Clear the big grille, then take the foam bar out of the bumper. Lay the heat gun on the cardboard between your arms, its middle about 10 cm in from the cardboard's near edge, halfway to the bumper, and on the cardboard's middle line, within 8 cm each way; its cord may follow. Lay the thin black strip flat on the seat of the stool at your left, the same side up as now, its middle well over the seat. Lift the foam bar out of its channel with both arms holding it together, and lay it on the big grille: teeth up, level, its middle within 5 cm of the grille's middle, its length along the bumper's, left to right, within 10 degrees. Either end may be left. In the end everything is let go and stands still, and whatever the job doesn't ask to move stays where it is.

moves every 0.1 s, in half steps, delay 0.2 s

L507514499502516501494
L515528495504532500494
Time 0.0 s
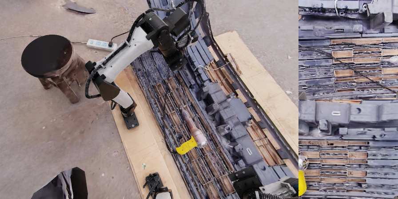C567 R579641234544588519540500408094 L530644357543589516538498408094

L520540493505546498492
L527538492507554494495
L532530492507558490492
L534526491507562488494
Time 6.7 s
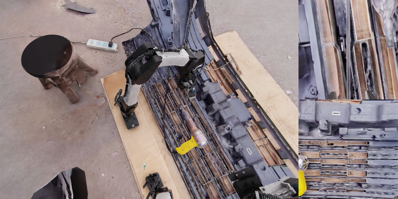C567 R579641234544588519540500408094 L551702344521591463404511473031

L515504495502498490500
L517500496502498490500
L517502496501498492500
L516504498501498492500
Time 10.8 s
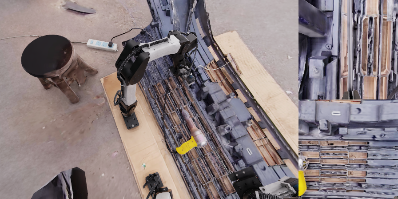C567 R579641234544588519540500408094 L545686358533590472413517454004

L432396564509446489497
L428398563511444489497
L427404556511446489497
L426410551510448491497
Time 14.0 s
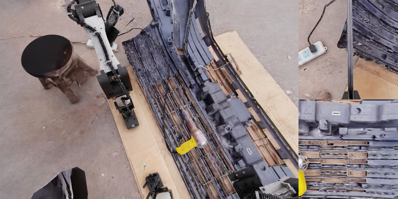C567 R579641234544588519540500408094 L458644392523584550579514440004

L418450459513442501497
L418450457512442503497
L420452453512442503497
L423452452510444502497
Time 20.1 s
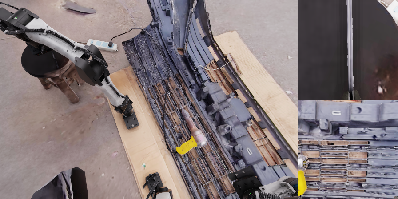C567 R578642235542589520541501409094 L383648377478588541587499549004

R463536532495504502495 L472520495491490496497
R458542537495504502500 L476518494491492496497
R460546539494504504500 L483520495493494497497
R460548538494508504500 L489522495493496497497
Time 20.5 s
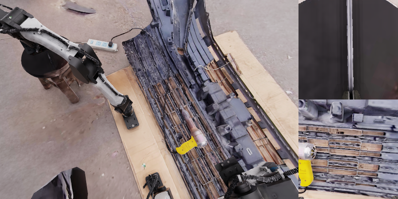C567 R571651243534592519547501412090 L376650378476589538585501553004

R464548535494508504500 L493522495494496498497
R463548536496508505494 L493524495
R463548536496508505494 L494528498
R463546536496508505500 L492526499
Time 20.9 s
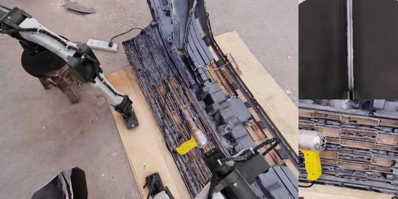C567 R563660251527595516550500413088 L375652377476590535584501554004

R462550538496508505500 L491516501
R464554539494508504500 L491506501
R466558540493506506500 L491498501
R472566540492506508500 L494498500500500504525
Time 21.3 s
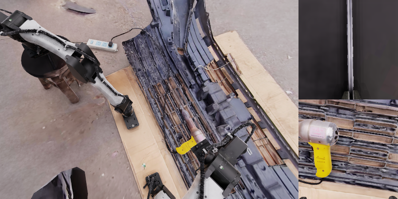C567 R556668258522597514552500415084 L375656377479592534584499555004

R478574541492506508500 L494498500500500504525
R482574538491506507500 L494498500500500504517
R487572536493504506500 L498478495506500507500
R490566533494504504500 L499462491509500510500
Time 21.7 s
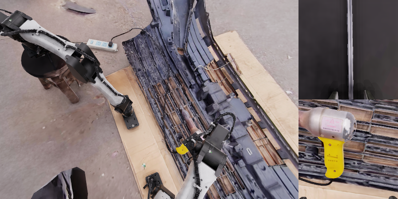C567 R550677265516598510553500415084 L375656377478592534584500555027

R494560526496504505500 L502450490511500511500
R494544519 L505446493512500512500
R498526510 L510436496514502513500
R497516503 L515434495514504513500
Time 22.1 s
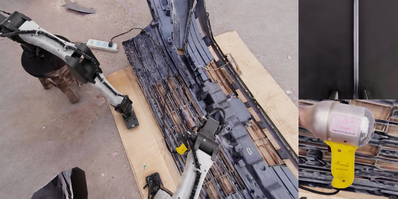C567 R548687270513599507554499416084 L374655376477591534583500556027

R494512498 L516434494514504513500
R492514494 L518438494513504510500
R492514494495502502500 L519442495511504509500
R492514494494502504500 L521444496511504509500
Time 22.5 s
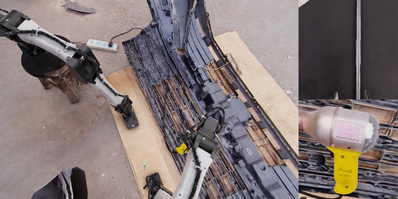C567 R549688272513599509553500415084 L373651375474589537582500557027

R491514492494502504500 L521450496511504509500
R491514492494502504500 L519450495511504509500
R492512492495502502500 L518452494509504508500
R492512492495502502500 L516458498508504508500
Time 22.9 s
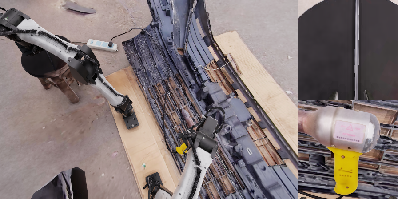C567 R549688272513599509553500415084 L374647375473588539582500557027

R492512492495502502500 L515464500508506508500
R492512492495502502500 L515472500507506505500
R492512492495502502500 L515474500507506505500
R492510492 L515474500507504505500
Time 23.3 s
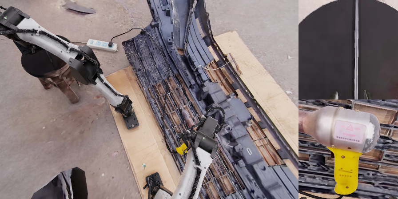C567 R549688272513599509553500415084 L374645374472587540582501557027

R496508494 L513474499506504507500
R498504495 L513474499506504507500
R500504496 L513474499506504507500
R500504496 L513474499506504507500
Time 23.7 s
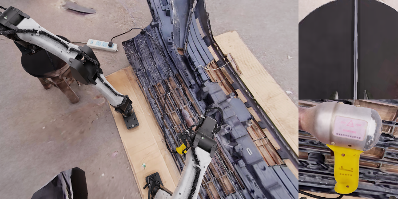C567 R548689271513599508553500415084 L374645374472587540582500557027

R500504496 L513474499506504507500
R500504496 L513474499506504507500
R500502496 L513474499506504507500
R500502496 L511478500505504504500
L506488502
hold
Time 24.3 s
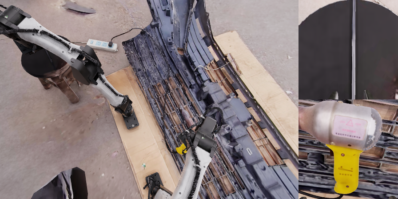C567 R548689271512599507552500415084 L376643374471586541582501557027

L497504501
L497504501
L497504501
L497504501
L497504501
L497504501
L497504501
L497504501
L497504501
L497504501
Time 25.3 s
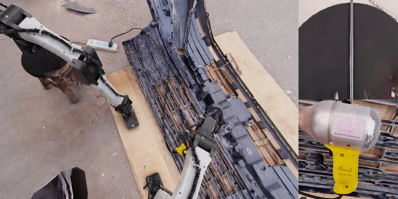C567 R548689271513599507552499415084 L376641374470585543583501556027

R503526503 L497504501
R505552504 L497504501
R508566508500502500500 L497504501
R515560517 L497504501
R520546524509504495500 L497504501
